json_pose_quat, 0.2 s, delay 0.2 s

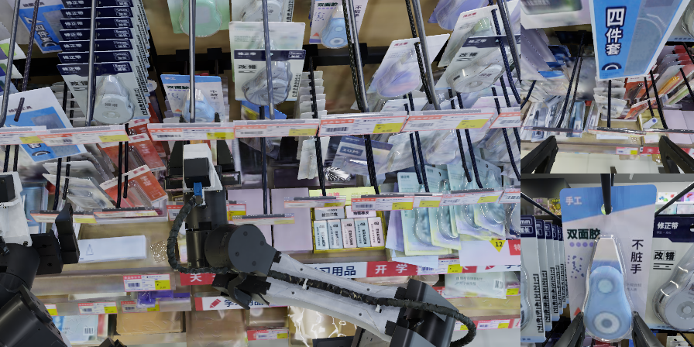R 288 39 462, 95 0 30, -1 -100 1, 43. L 193 276 411, 83 1 -56, 0 -100 -1, 93. Camera -83 -15 1213, 36 -3 -93, -8 -100 0
{"right": {"position": [0.288, 0.039, 0.462], "rotation": [0.004, 0.590, 0.001, 0.807], "gripper": 0.043}, "left": {"position": [0.193, 0.276, 0.411], "rotation": [0.006, -0.883, 0.002, -0.469], "gripper": 0.093}}

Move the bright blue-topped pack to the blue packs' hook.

{"right": {"position": [0.231, 0.030, 0.470], "rotation": [0.014, 0.596, -0.004, 0.803], "gripper": 0.024}}
